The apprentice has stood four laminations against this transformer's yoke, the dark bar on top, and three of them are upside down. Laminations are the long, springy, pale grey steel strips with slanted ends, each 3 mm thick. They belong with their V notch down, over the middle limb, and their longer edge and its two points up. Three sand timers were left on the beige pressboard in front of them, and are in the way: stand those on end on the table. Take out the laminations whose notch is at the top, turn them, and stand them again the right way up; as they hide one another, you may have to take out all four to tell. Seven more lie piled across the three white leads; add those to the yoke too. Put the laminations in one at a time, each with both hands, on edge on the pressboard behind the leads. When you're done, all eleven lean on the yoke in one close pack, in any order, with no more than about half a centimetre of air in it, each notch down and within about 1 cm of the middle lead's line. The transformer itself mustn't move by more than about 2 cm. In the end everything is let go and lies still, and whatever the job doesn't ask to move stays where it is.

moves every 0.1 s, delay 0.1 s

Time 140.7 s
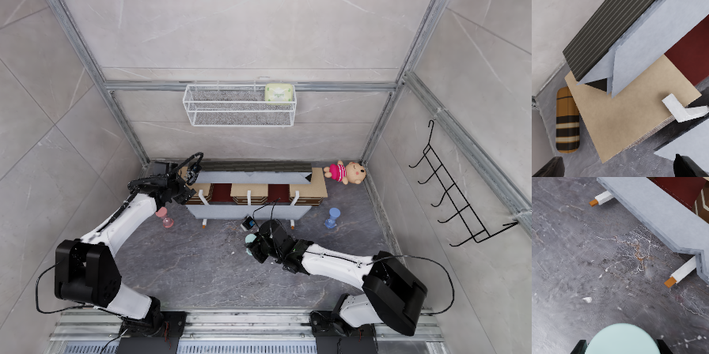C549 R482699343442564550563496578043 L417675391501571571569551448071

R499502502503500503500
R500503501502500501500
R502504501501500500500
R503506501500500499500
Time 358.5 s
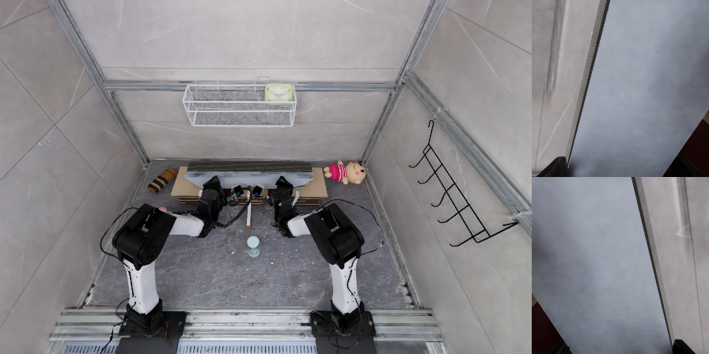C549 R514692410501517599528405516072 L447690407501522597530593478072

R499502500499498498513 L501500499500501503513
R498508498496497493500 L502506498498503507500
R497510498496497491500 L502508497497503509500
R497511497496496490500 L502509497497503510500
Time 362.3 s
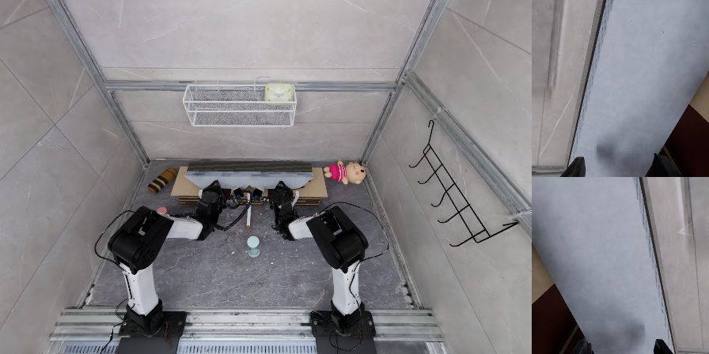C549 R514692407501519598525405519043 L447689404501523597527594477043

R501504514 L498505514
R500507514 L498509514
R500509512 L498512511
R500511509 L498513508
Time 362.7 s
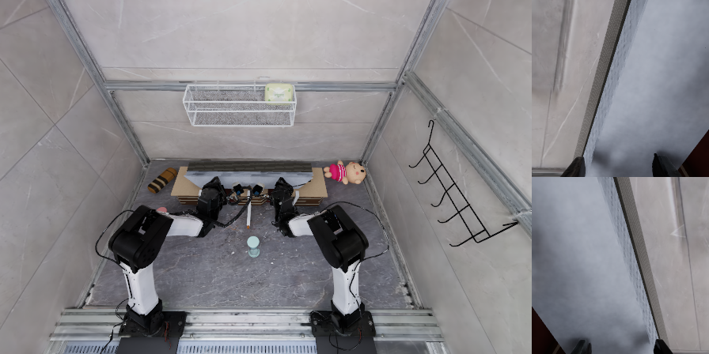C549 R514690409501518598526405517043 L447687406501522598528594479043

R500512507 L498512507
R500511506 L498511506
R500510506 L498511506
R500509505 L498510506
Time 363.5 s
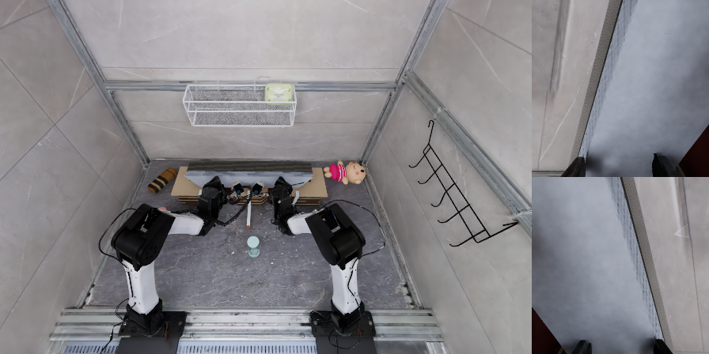C549 R514691411501519598527405518042 L447688408501522597528593478043

R501506500 L499507501
R501506500 L499507500
R502504491 L498506491497500501500
R502502482497500498500 L498504482495500502500
R506497470495500497500 L494499471494500502500
R509489461494500496500 L492489462494499503500
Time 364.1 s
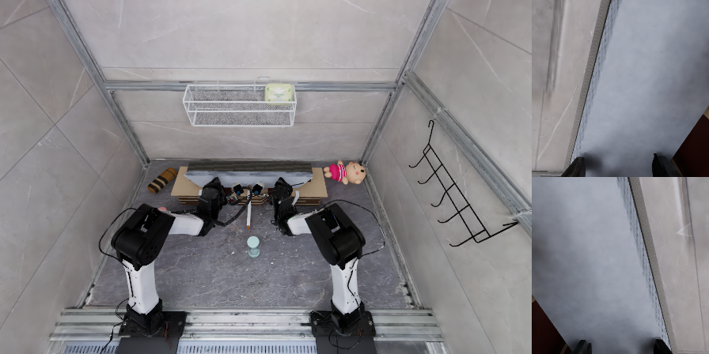C549 R515694409502521598526406520042 L446691406501526597527593475043

R512468454497500497500 L488468456497499501500
R515456451498500498500 L487457452498499501500
R520457447497501498500 L483458448496499501500
R523464446495502497500 L481464447494499502500
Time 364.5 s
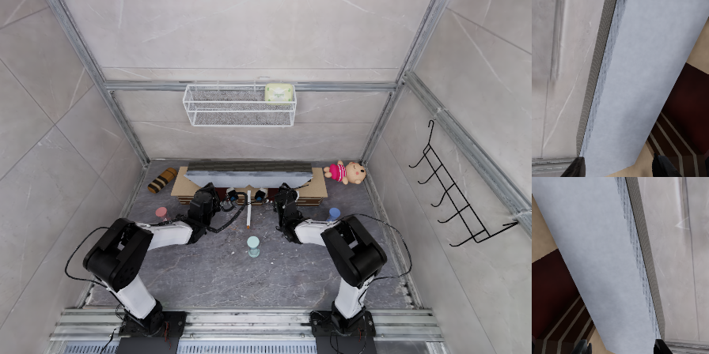C549 R518685397501525597524406525042 L442682394501530595525592471043

R520471444493502499500 L483472445492499500500
R518476443491502502500 L485478444490499498500
R513490458492501502500 L490493459491499498500
R511503474493502500500 L493505474492499500500
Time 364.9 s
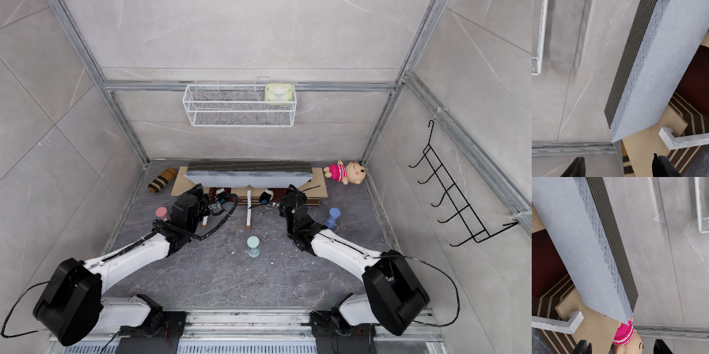C549 R522669381499527596528408527042 L437666378503532595529590469043

R508515486494502497500 L496515487493498502500
R506515490495502497500 L498514490495499502500
R504509492498501497500 L499507493
R504506493 L500504494
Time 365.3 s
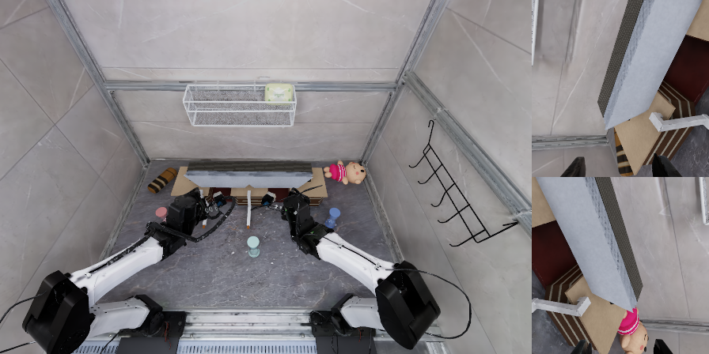C549 R523672379500533595528409531042 L436669376501537593528589464043

R503503494 L500502495
R502498496 L499499496
R501494498 L499497498
R500493499 L499495499
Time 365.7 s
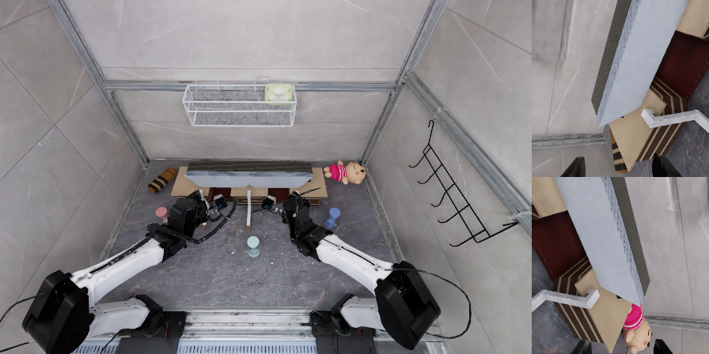C549 R524674377502534594526409532042 L436671375501539592528589463043

R500496500 L500495500
L500497500
hold
hold
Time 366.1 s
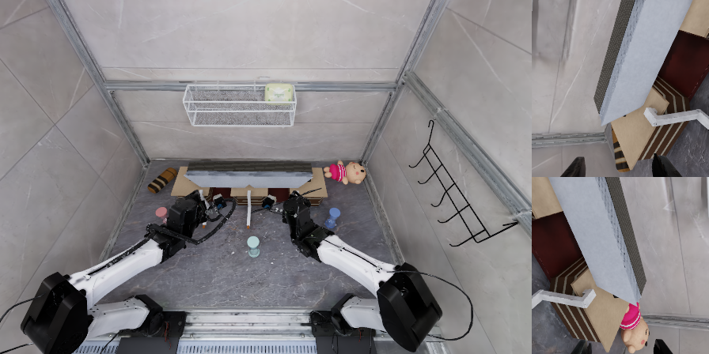C549 R524673377502533594526409531042 L436670375500538593528589464043

hold
hold
hold
hold
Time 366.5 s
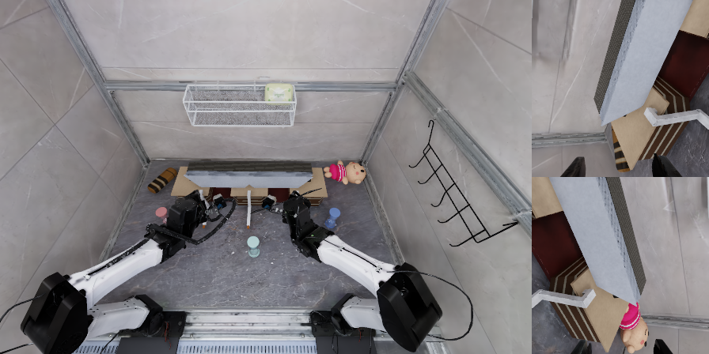C549 R524673377502533594526409531042 L436670375500538593528589464043

hold
hold
hold
hold
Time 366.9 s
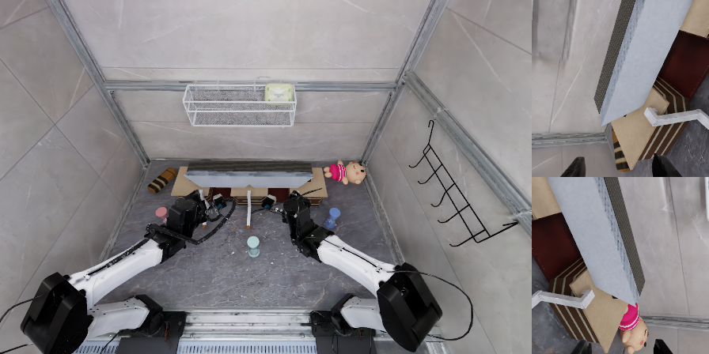C549 R524673377501532595526409531042 L436670375500538593528589464043

hold
hold
hold
hold
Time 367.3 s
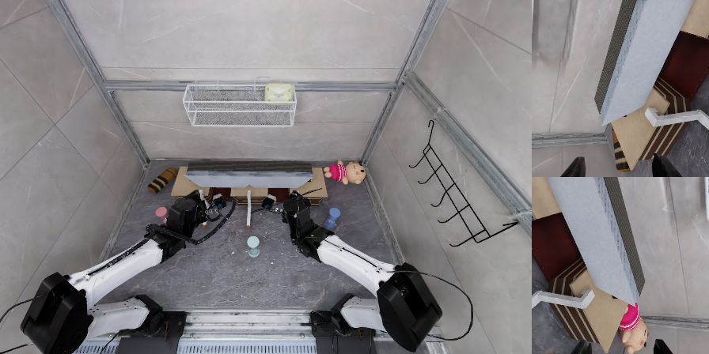C549 R524673377501532595526409531042 L436670375501538593528589464043

done
